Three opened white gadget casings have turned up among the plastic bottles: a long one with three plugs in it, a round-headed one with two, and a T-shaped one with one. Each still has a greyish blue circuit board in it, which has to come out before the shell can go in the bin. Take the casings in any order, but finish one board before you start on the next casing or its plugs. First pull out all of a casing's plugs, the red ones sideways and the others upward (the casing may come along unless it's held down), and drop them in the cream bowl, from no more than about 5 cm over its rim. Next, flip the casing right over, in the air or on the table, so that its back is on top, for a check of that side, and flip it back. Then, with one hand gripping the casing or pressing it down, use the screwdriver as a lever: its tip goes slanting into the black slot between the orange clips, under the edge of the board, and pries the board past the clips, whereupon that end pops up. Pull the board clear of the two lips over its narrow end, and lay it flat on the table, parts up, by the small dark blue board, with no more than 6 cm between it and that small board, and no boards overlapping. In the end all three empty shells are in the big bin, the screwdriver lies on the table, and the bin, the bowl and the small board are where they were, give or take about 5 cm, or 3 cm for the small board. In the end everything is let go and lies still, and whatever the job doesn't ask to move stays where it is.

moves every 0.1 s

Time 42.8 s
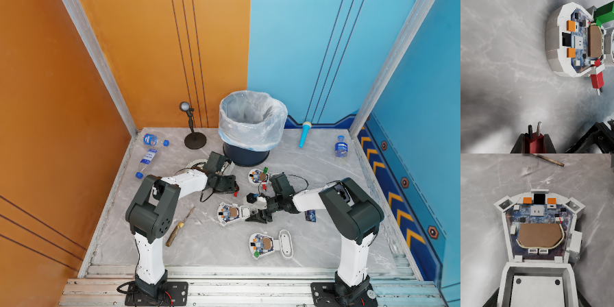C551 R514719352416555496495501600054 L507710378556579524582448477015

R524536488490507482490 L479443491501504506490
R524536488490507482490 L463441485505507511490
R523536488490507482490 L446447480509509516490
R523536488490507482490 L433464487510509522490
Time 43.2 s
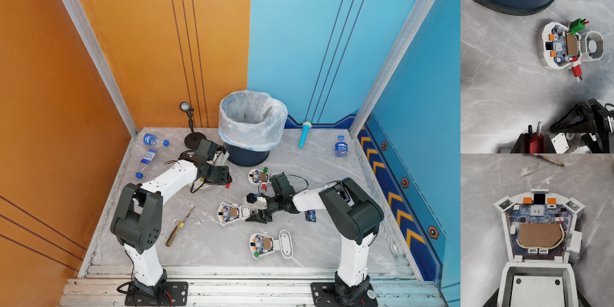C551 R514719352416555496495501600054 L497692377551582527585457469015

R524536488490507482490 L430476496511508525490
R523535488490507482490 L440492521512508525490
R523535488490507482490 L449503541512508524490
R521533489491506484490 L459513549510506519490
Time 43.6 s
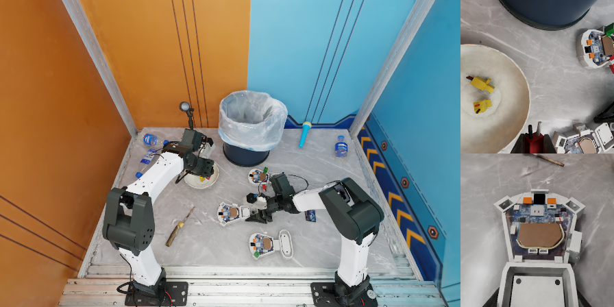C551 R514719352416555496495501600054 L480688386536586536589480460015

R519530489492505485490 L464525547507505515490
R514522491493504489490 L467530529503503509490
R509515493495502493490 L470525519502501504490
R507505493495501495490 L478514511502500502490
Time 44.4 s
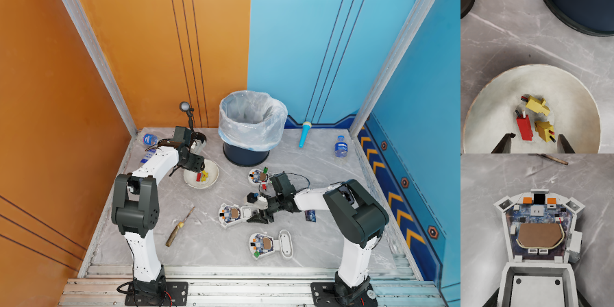C551 R515715350418557495495502600054 L468697397528588538591490459039

R485402542544493517490 L495492483
R482384555563491523490 L491482469502502500507
R484376558575490526490 L487471456507502499507
R492371551580492525490 L482471437512504499500
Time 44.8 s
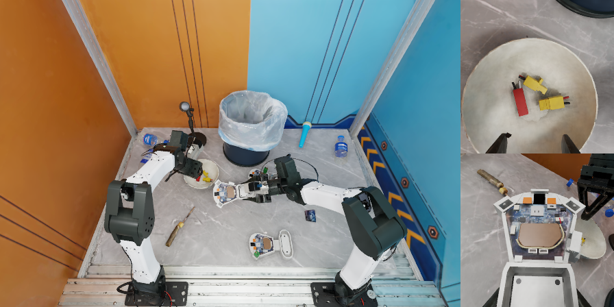C551 R510689364409540513491452587054 L465695388527588538590490458045

R497365543582493524490 L481474431516505498500
R504358528584495522490 L480490420514506498500
R509351517586496521490 L481502414511507498500
R517350502587499520490 L483507412511508498500
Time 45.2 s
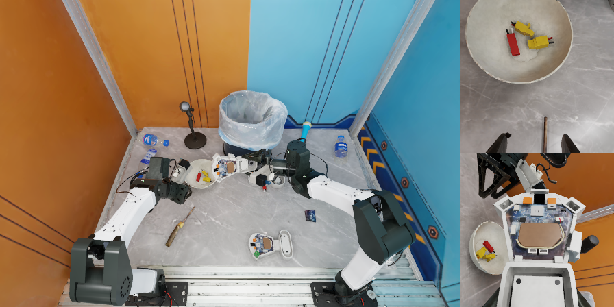C551 R510658375404510525499406535054 L457692360530582548588495454045

R523351491588502519490 L485508412511509497500
R529357476588505518490 L486509425512507498500
R533361465588508518490 L487513437511506498500
R537368453588511518490 L491526461507503499500
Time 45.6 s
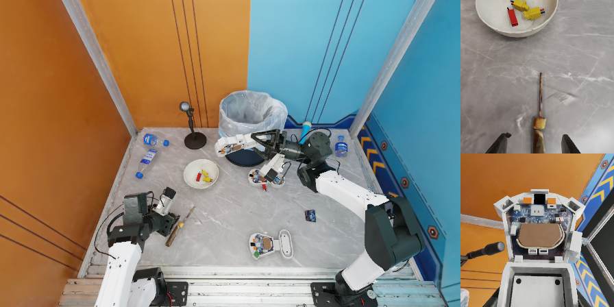C551 R515625371404479519512408462054 L449692339530573562588504453045

R540375443587513518490 L495536478504501499500
R543386434585515518490 L502537487499502498500
R544396427583516519490 L503529493499501498500
R541412430573516518490 L503514498501501498500
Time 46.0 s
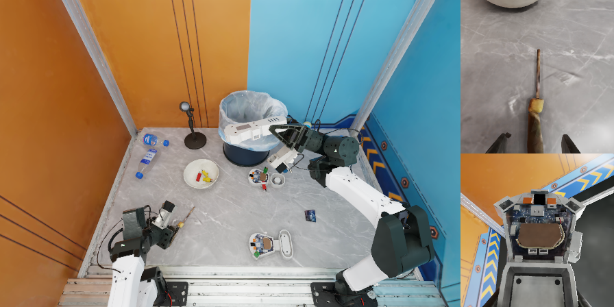C551 R523601359408460505516453413054 L448702334530574560588502453045

R537425435562514517490 L503508498501501498500
R528445454542511514490 L503506498
R521459470525507511490 L503506497
R515471483513505509490 L503506497
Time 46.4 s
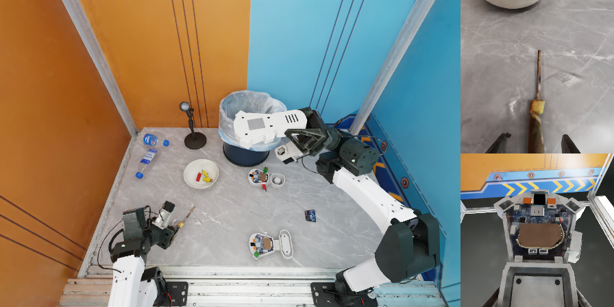C551 R530587346412453491511499401054 L448702334530573561588503453045

R512476489507504508490 L503506497
R512477491506504508490 L503506497
R512477491506504508490 L503506497
R511477491505504508490 L503506497
R511477491505504508490 L503506497
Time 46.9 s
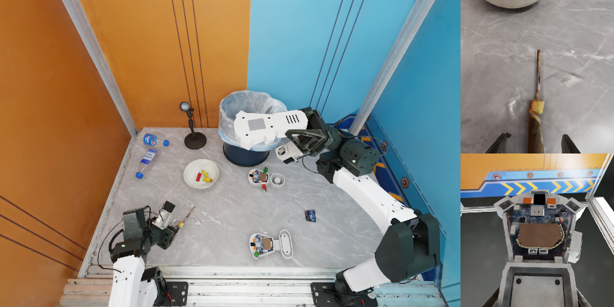C551 R530587345412454490511500401054 L448703334531573561588503453045

R511477492505504508490 L503505497
R511477492505504508490 L502503498
R511477492505504508490
R511477492505504508490
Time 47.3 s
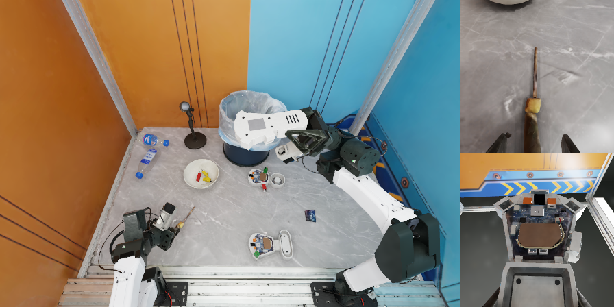C551 R530587345412454490511501401054 L449704333532573561588501452045

R511477492504504508490
R511477492504504508490
R511477492504503508490
R512477492504503508490
R512477492504503508490
R511477492504503508490
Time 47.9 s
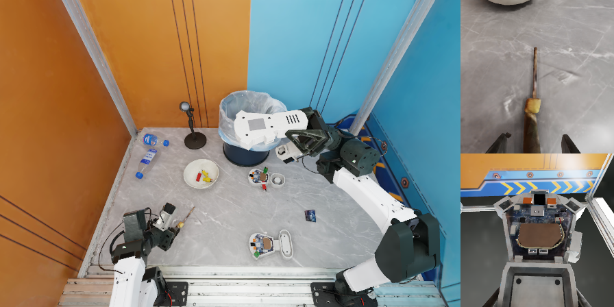C551 R530587345412454490510501401054 L449704333532573561588501452045

R511477492504503508490
R511477492504503508490
R511477492504503508490
R511477492504503508490
R511477492504503508490
R511479493503503508490
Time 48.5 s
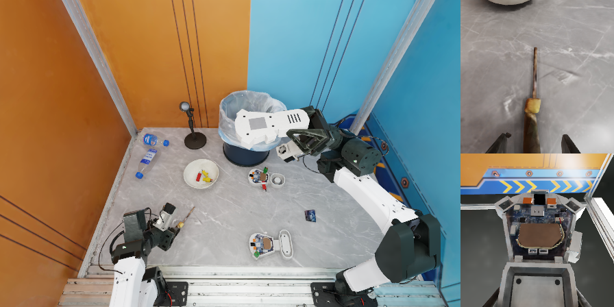C551 R530586344412453490510504401054 L449704333532573561588501452045

R509482494502503507490
R507487498500502506490
R505491502499502505490
R504493504499502505490
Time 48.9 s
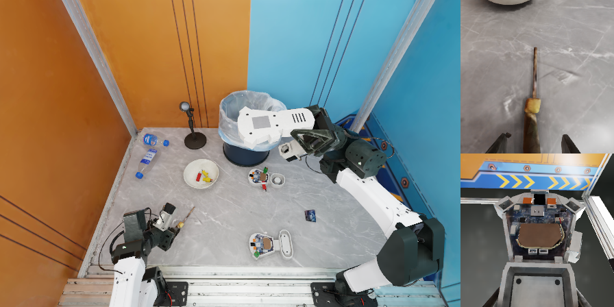C551 R532583342413452489509507401054 L449704333532573561588501452045

R504493504498502505490
R504493504498502505490
R497502520485500501490 L499500505502500501500
R491511535473498498490 L498500510504500501500
R479532559452496493490 L497508513505499501500
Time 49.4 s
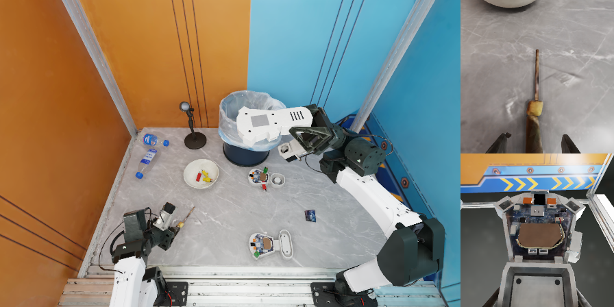C551 R531584344413452491510501400054 L449704334532572562588502452045

R468552576437493489490 L497515514505499501500
R461575585426493486490 L497520511503499501500
R456593586421492484490 L498520509
R457604572421493483490 L498516507502499501500
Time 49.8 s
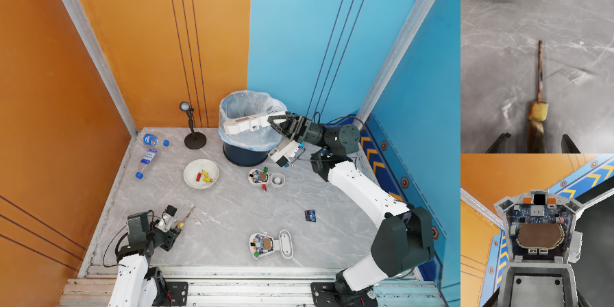C551 R521603367406468512512436424054 L448712336532572562588503452045

R460608557423494483490 L499515505501499501500
R464611539425495482490 L499511503500499500500
R467613525426495482490 L499510501
R472615509426496481490 L499507500499499500460
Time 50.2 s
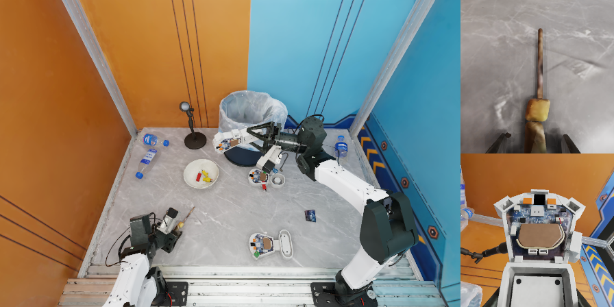C551 R511635380402498522499401486054 L449717336532572562588502452036

R475616496426496480490 L500505500499499500460
R481614479425497478490 L500504498497499500474
R486611467425497478490 L500504498497499500482
R493605451425499476490 L500504497497499500482
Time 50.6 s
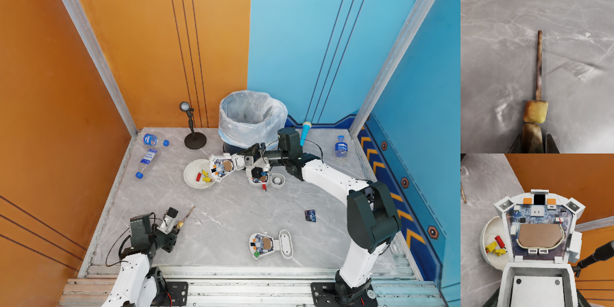C551 R506669378406532512479418553054 L449717336532571562588502452019

R498599440425499475490 L499504497497499500482
R502587434429500475490 L499504497497499500490
R505576431432501476490 L500504497497499500490
R503565442446500482490 L500504497497499500490
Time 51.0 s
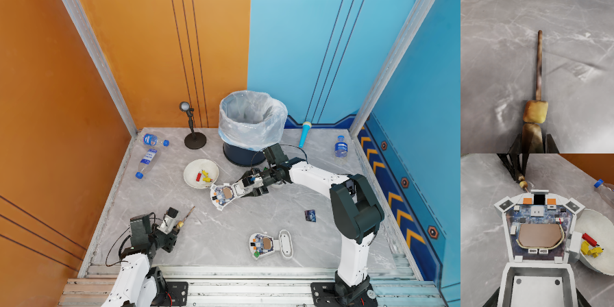C551 R507696363418556487466471590054 L449717336532571562588502452019

R500558454459500488490 L500504497497499500490
R497551470475499495490 L500504497497499500490
R496547480485498500490 L500504497497499500490
R498542482488498501490 L499504497497499500490
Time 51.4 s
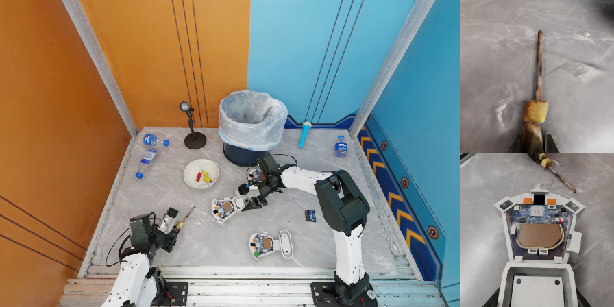C551 R508711358423560478466492594054 L449717336532571562588502452019

R500539481489498500490 L499504497497499500490
R504534480489499497490 L499504497497499501490
R507532479489500494490 L499504497497499501490
R511536478489500491490 L499504497497499501490
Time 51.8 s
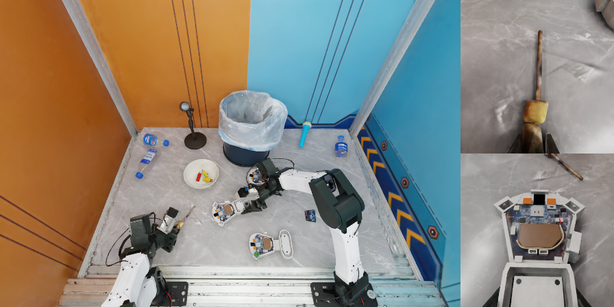C551 R508716357424560477467494594054 L449717336533571562588502452019

R514541477489500488490 L498504497497498501490
R515543477489500487490 L498504497497498501490
R516544476489500487490 L498504497497498501490
R515543476489500488490 L498504497497498501490
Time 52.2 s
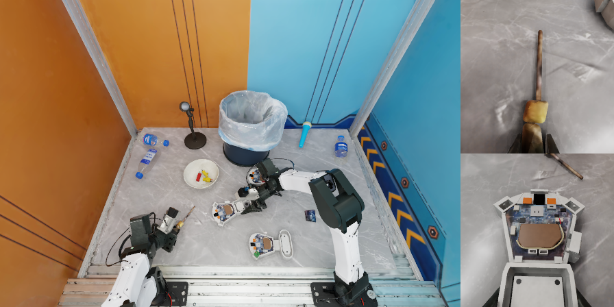C551 R508716357424560477467495594054 L449717336533571562588502452019

R515542476489500488490 L498504497497498501490
R515542476489500488490 L498504497497498501490
R515542476489500488490 L498504497497499501490
R515542476489499488490 L498504496497499500490
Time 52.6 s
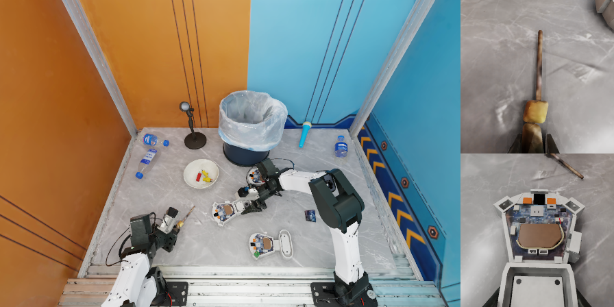C551 R508716357424560477468495594054 L449717336532571563588502452019

R515542476489499488490 L498504496
R515542476490499488490 L499504496
R514541477490499488490 L500504496
R514541477490499488490 L500504496
R515541476490499488490 L499504496
R515541477490499488490 L499504496
R515541477490499488490 L499504496
R515541477490499488490 L499504496
R514541477490499488490 L499504496
R514541477490499488490 L500504496
R515541477490499488490 L500504496
R515541477490499488490 L500504496
R515541477490499488490 L499504496
R515541477490499488490 L499504496
R514541477490499488490 L499504496
R515541477490499488490 L499504496
R515541477490499488490 L499504496
R515541477490499488490 L500504496
R515541477490499488490 L500504496
R515541476490499488490 L500504496
R515541477490499488490 L499504496
R514541477490499488490 L499504496
R515540478491500488490 L501502488493499499490
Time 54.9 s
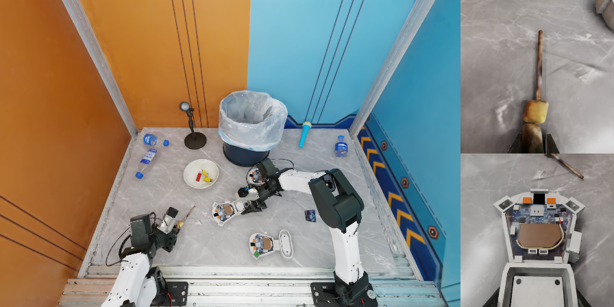C551 R508717357423560477468495594054 L449717336532571562588502452019

R516540480492500487490 L504501480488500498490
R516539483493501486490 L503485478487500499490
R517537486494501486490 L501471479487500500490
R517535490496502486490 L499458486488504507490
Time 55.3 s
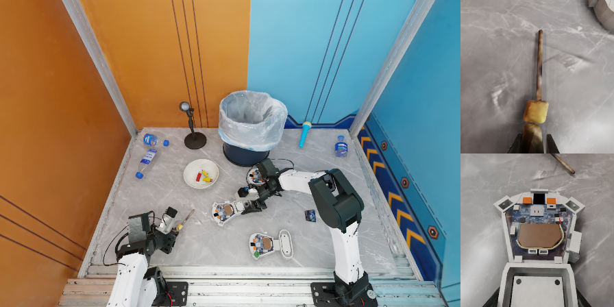C551 R508717357423560477468495594054 L449712332531577555589498454019

R517533493497502486490 L499450493489509513490
R516531493497502486490 L504452496485520520490
R515531493498502486490 L507459495480527526490
R515531492497502486490 L509463495476532528490
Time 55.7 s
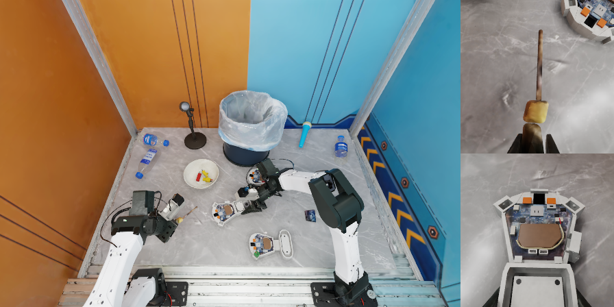C551 R508717357424560477468495595054 L451698333527587541580504440019

R514530492497502486490 L509462494476534529490
R515531492497502486490 L510460499478533528490
R515531493498502486490 L513458503480532526490
R514530493498502486490 L518471509486525520490
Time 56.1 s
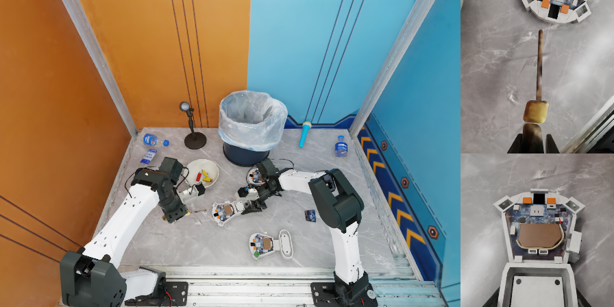C551 R508717357424560477468496595054 L460685338509599511549505413019

R514530492498502486490 L521483514492519514490
R514530493498502487490 L519502511497511507490
R515531493498502487490 L519513511500506503490
R515530493498501487490 L512516506501503501490
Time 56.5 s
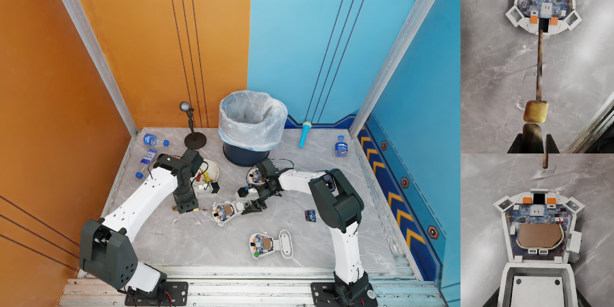C551 R508717357424560477468496595054 L467686342501600505536505407019

R514530493498501487490 L508517502500502500490
R514530493498501487490 L502513498498501500490
R514530493498501487490 L500508496
R514531492498501487490 L501504497
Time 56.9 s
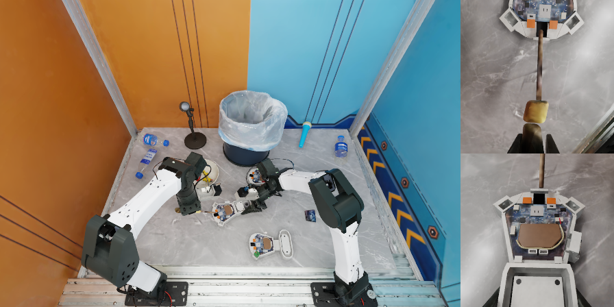C551 R508717357424560477468496595054 L468690342501600505535504407019

R514530493498501487490 L501502497
R514530493498501487490 L501500498
R514530493499501487490 L501499498
R514530494499501487490 L501499497
R514530494499501487490 L500499497
R514530494499502487490 L500499497
R514530494499501487490 L500499497
R514530494499502487490 L501499497
R515530494498502487490 L500499497
R514530494498501487490 L500499497
R515530493498502487490 L500499497
R514530493498501487490 L501499497
R514530494499501487490 L501499497
R514530493498501487490 L501499498
R514530494499501487490 L501499498
R514530494499501487490 L501499498
R514530494499501487490 L501499498
R514530494499501487490 L501499498
R514530494499501488490 L501499498
R514530494499501488490
R514530494499501487490
R514530493498501487490
R514530493498501487490
R514530494499501487490
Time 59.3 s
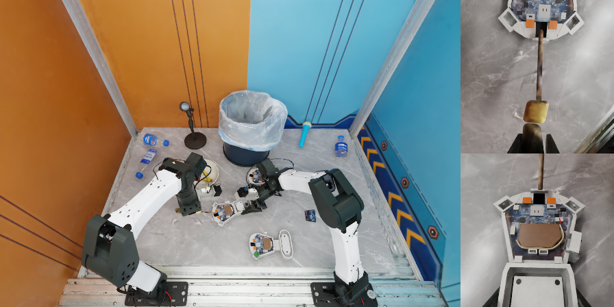C551 R508717357424561477468496595054 L468691342501600505535504407019

R514530494499501488490 L501501499
R514530494499501488490 L501502499
R514530493499501487490 L501505500499500501490
R514530493498501487490 L501508502
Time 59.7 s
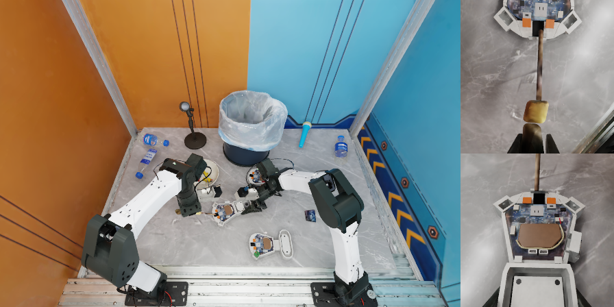C551 R508717357424561477468496595054 L468691341501600503535503406019

R514530493498501487490 L501510503500501500490
R514530493498501487490 L501514503
R514530494499501488490 L503514504
R514530494499501488490 L504514506501501498490
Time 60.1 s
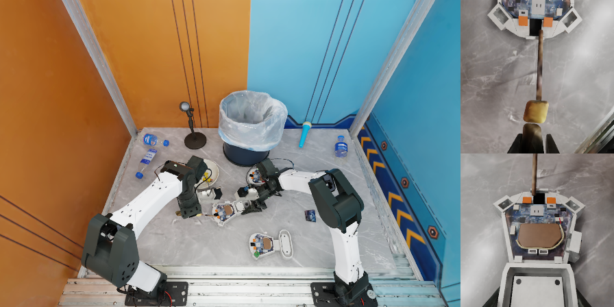C551 R508717357424561477468497595054 L468694341501600503535502406019

R514529493499501488490 L504513505
R514529493499501488490 L505515506501501497490
R513529493499500489490 L507517506501501496490
R513529493500500489490 L506516505500501496490
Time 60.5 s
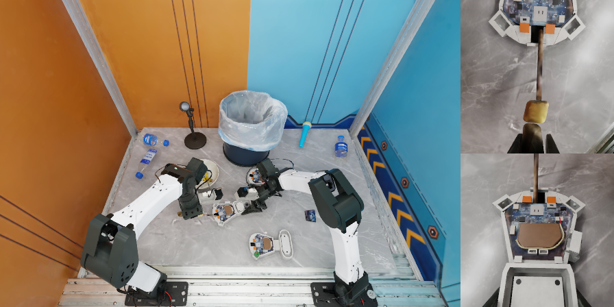C551 R508717357425561477469498595054 L469696342504600505534504406019

R513528493500500489490 L505512505500500497490
R513528493500500489490 L504510504500500497490
R513529493499500489490 L504509503
R513529493499500489490 L502507502
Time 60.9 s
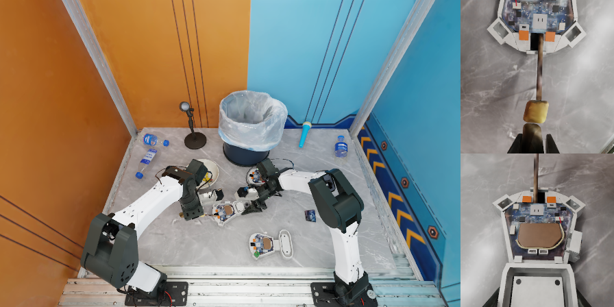C551 R508717357425561477469498595054 L470698342507600506534504406019

R513529493499500489490 L501505502
R513528493500500489490 L500505501
R513528493500500489490 L501505501
R513528493499500489490 L501504501
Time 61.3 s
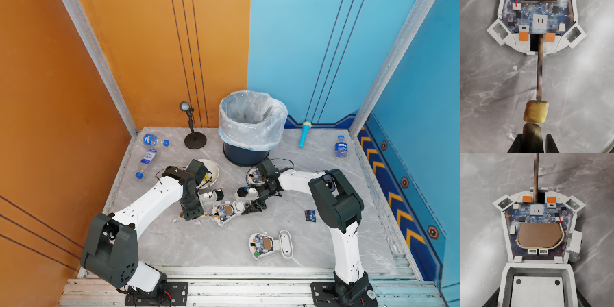C551 R508717357425561477469498595054 L470698342507600506534504406019

R513528493499500489490 L500504501
R513528493499500489490 L500504501
R513528493499500489490 L500504501
R513528493499500489490 L500504501
R513528493499500489490 L500504501
R513529493499500489490 L500504501
R513528493499500489490 L501504501
R513528493499500489490 L501504501
R513528493499500489490 L501504501
R513528493499500489490 L500503501
R513528493499500489490 L500503501
R513528493499500489490 L500503501
R513528493499500489490 L500503500
R513528493499500489490 L500503500
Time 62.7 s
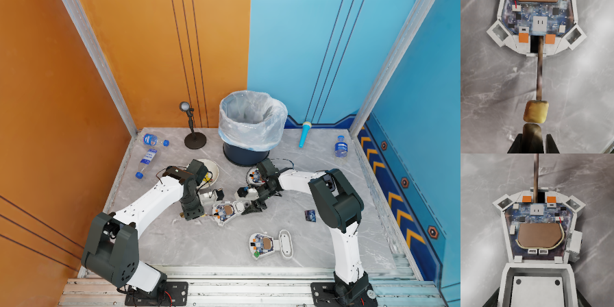C551 R508717357425561477469498595054 L471699342507600506534503406019

R513528493499500489490 L500503500
R513528493499500489490 L500502500
R513528493499500489490 L500502500
R513528493499500489490 L500502500
R513528493499500489490 L499502500
R513528493499500489490 L499502500
R513528493499500489490
R513528493499500489490 L499503500500501498490
R513527494500500489490 L498505499501501495490
R512527494500500490490 L496509498503501488490
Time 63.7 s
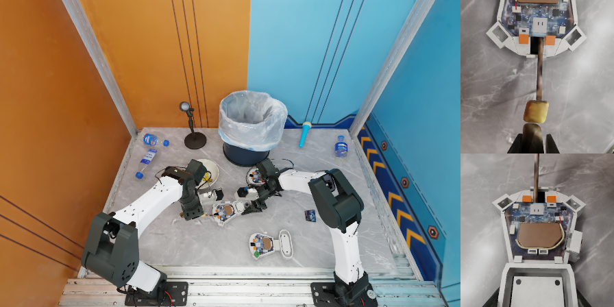C551 R508717357425562477469498595054 L471700342511599506534502406019

R512527494500500490490 L494511497506501483490
R512527494500500490490 L493513498508501480490
R513527493499500489490 L493513498509502480490
R513527493499500489490 L494512499509502481490
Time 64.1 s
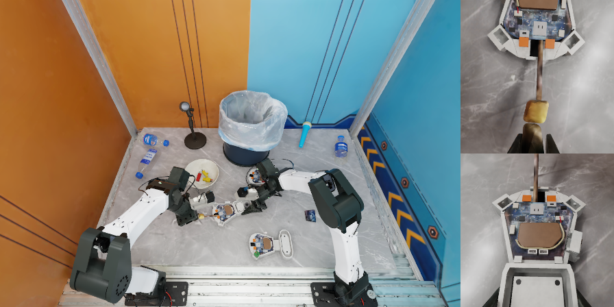C551 R508717357425562477469498595054 L468703342532594513536501407019

R513527493499500489490 L495511499508502482490
R513528493499500490490 L497511500507502484490
R512527494500500490490 L498511500507502485490
R512527494500500490490 L498510500507502487490
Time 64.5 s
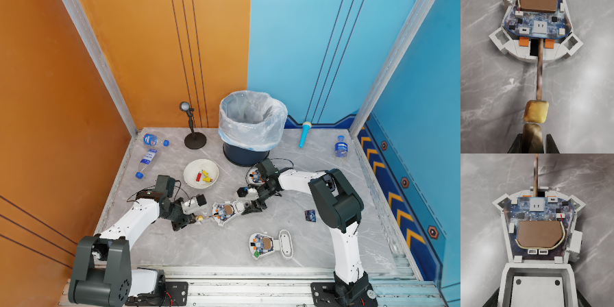C551 R508717357425562477469498595054 L467706341547586518537499407019

R513528493499500490490 L498509499507502488490
R513528493499500490490 L498509499507502489490
R513528493499500490490 L499508499506502490490
R513528493499500490490 L499508500506502490490
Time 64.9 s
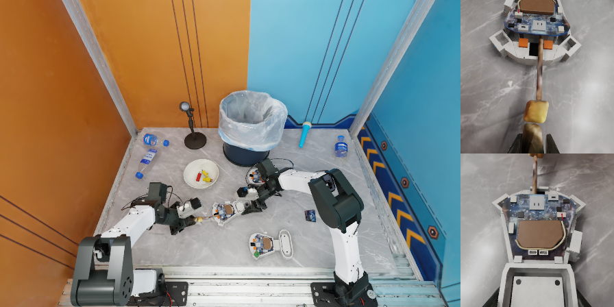C551 R508717357425562477469498595054 L466709340560577523536500407019

R513528493499500490490 L500508501505502489490
R513528493499500490490 L500509501506501489490
R513528493499500490490 L500509501506501489490
R513528493499500490490 L501508501506501489490
